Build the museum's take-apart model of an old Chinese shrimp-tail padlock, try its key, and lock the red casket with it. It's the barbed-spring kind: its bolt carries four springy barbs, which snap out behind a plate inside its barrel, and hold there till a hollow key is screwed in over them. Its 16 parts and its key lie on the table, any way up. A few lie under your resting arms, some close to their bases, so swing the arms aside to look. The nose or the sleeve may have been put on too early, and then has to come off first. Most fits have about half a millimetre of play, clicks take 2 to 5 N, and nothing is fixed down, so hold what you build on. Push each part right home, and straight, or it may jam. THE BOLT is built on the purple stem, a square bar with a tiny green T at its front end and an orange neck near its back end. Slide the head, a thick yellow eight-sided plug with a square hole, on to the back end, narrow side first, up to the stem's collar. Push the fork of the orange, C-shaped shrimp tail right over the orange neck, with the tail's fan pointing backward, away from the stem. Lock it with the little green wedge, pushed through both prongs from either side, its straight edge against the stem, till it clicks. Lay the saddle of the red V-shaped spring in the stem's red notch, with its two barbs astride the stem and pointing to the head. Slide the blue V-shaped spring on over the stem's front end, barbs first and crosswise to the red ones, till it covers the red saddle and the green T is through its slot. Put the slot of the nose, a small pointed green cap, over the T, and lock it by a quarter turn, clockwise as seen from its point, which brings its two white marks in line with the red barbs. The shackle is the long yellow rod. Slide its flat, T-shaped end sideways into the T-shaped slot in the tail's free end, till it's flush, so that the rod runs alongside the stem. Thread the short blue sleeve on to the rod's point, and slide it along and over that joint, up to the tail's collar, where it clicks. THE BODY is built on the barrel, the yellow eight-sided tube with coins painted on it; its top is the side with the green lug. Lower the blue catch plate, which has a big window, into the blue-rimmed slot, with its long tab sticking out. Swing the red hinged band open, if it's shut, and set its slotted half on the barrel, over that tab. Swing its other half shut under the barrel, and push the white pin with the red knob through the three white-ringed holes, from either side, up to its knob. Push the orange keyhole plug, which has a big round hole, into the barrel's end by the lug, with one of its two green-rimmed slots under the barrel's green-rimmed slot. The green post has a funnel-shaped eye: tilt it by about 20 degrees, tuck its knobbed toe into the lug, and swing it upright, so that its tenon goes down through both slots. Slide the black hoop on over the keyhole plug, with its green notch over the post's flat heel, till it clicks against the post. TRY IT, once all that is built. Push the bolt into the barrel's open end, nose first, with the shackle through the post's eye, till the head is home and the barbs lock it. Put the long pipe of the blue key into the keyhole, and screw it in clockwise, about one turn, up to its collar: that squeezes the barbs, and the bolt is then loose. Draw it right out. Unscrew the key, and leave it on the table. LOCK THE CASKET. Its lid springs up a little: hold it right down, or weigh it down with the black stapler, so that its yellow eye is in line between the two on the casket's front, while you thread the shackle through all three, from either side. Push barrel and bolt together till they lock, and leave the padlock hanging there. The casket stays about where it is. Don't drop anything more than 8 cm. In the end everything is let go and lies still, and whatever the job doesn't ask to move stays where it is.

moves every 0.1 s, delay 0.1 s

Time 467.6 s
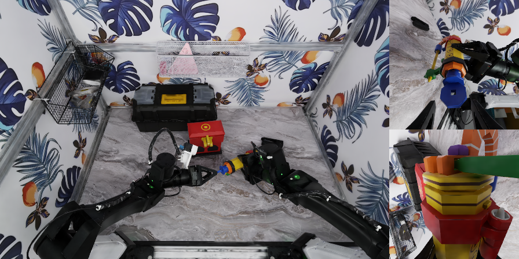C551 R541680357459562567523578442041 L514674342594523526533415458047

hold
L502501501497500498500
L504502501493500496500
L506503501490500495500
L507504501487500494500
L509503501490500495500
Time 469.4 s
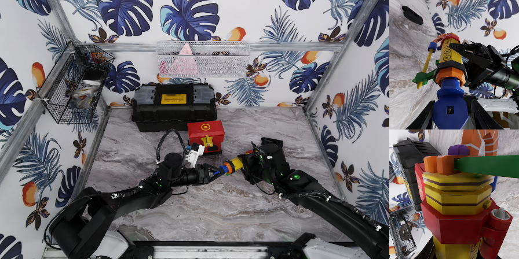C551 R541680357459562567523578442041 L521675343596519521526409467047

L500502502
hold
hold
hold
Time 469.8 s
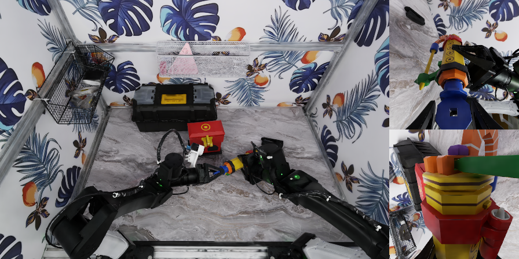C551 R541680357459562567523578442041 L521676343595520523526409469047

hold
L500501499500500501460
L500501499500500501460
L500501499500500501466
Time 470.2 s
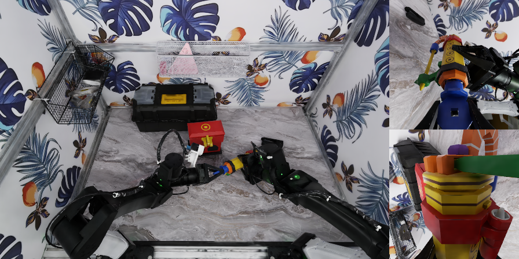C551 R541680357459562567523578442041 L521676343595520523526409469035

L500501499500500501466
L500501499500500500466
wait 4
R500500500499500499490 L500500500510501505490
R500501500497500498490 L501501500520502511490
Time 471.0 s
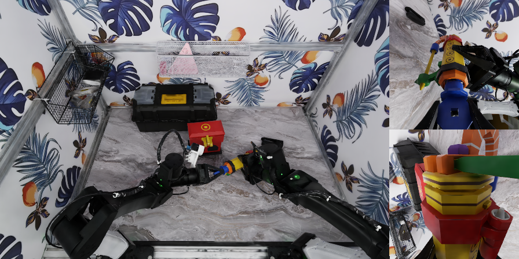C551 R541680356459563566524577441041 L521676343595520523527409468035

R500501500495500497490 L502501501528502515490
R499499500495499497490 L502499502532502518490
R499499500495499498490 L501500503534503519490
R500500499494499498490 L501501502535503520490
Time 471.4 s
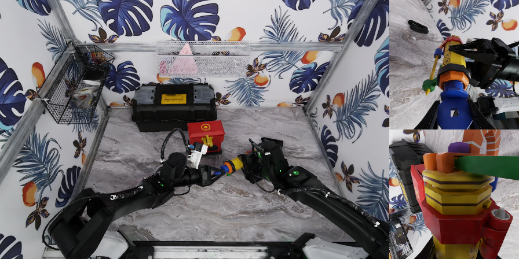C551 R541680357461567564526574438041 L522676344593526528537423448035

R500502498494499497490 L501502501535504520490
R500502497494499497490 L501502501536503520490
R500502498494499497490 L500502501536504520490
R500501498494499497490 L500501502536504520490
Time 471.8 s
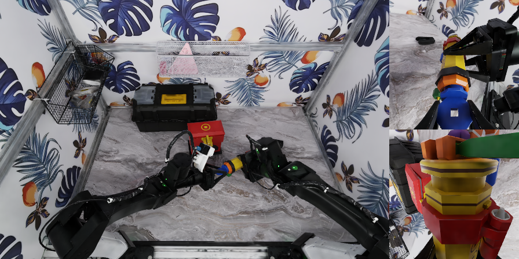C551 R541680356463572559529569434041 L523677345588531535546453425035

R500501499494499497490 L500500502535503521490
R501501499494500497490 L500499503535503521490
R501500499494500498490 L500499503535503520490
R500500499494500498490 L500499503536504520490
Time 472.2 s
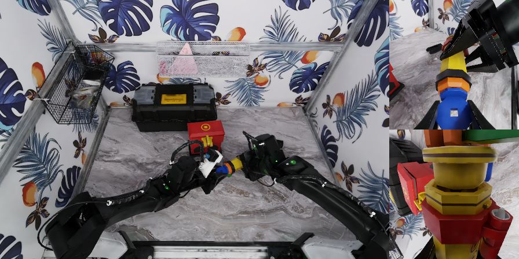C551 R541680356465577554532564430041 L524677345583534544549490414035

R500500499496501499490 L499499502526503515490
L499498502516502509490
L499499501508501505490
L499498500505501502490
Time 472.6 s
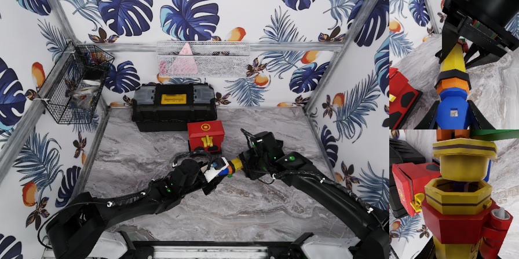C551 R541680356467579551534561428041 L524677346580534549546517413035

L499498500503500501490
hold
hold
hold
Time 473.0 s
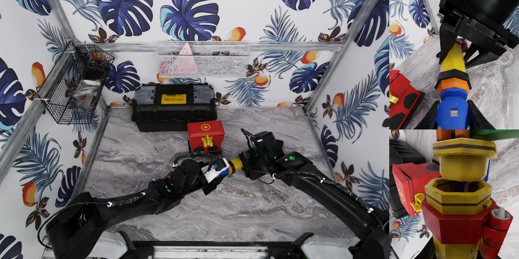C551 R541680356467579551533561428041 L524677346580534550545520413035

hold
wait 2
L500500499499500500514
L500501499499500500513
L500501499499500500511
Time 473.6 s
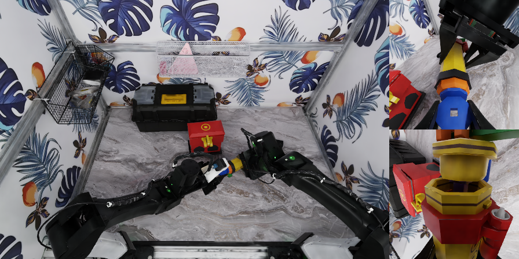C551 R541680356467579551532561427041 L524676346580534550546521413041

hold
L499502501
L499502501
L499502501
L499502501
L499502501
hold
R497506496504488489490 L484507489496500504500
R494512492508478479490 L468512478492500508500
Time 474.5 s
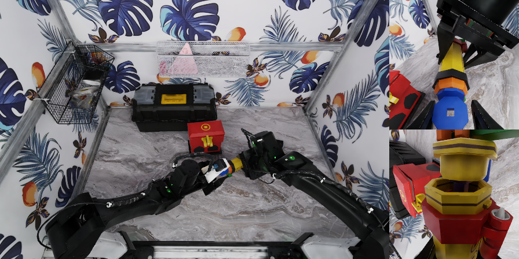C551 R541680356466579551532561427041 L524677345580534550545521413047

R488518485511469471490 L466490478493500507500
R485523480511464467490 L473469484495500505500
R486526477512462465490 L481452502496497503500
R490530477512462464490 L485443516498494501500
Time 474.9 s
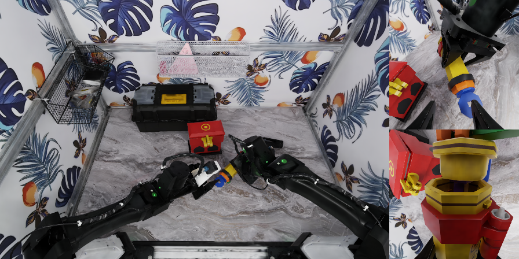C551 R535682352468581550565557449041 L515669340578538550546520413047

R493531476512462463490 L480445526498491501500
R495531476512462462490 L474452529497489502500
R497529476513462462490 L469457529496488503500
R500527476513461462490 L467458529496488502500
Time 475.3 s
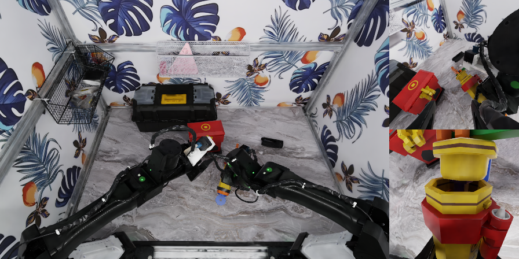C551 R528688344473584548592537489041 L508648349573535559556521420047

R502526476514461462490 L468459527498489501500
R504525477514461462490 L470460525500489499500
R505525477515462462490 L484500510490495507500
R506524477515462462490 L496539497481500515500
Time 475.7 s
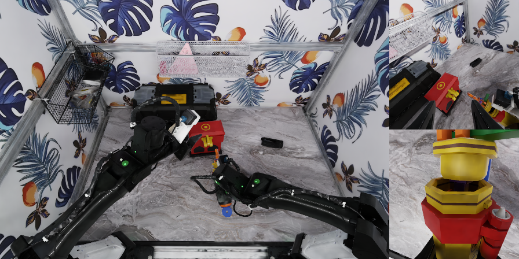C551 R523693336477585548594507532041 L497631358564532570567521429047

R508522478516462462490 L504572486472505523500
R509520479517462462490 L505586479468506527500
R510518480517463462490 L502581469468508529500
R511517480518463463490 L498574463469509530500
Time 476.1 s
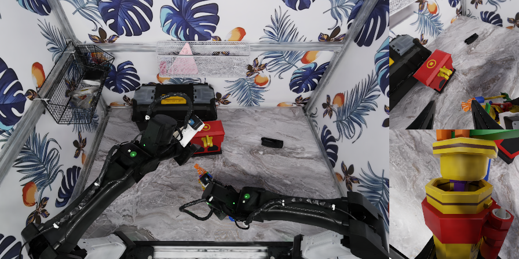C551 R519697327481584551570475567041 L498649355556561556562515423047

R512516482517467465490 L491567458470509531500
R514515484517470467490 L485564453469510533500
R513513488515476472490 L480556451470511533500
R515513489513480476490 L477549450471511533500
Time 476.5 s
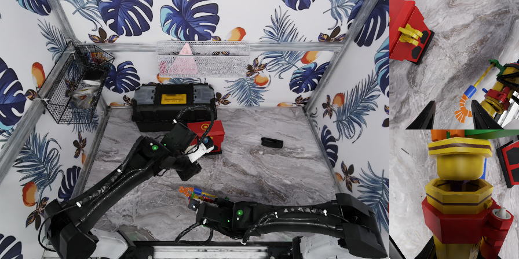C551 R516700320482581556532451581041 L497670344537588529551506414047

R516511496510488482490 L483540460478510527500
R518509501508495486490 L491535470483510522500
R518507505507499489490 L491536478487507516500
R517507505506501491490 L490540481490505513500
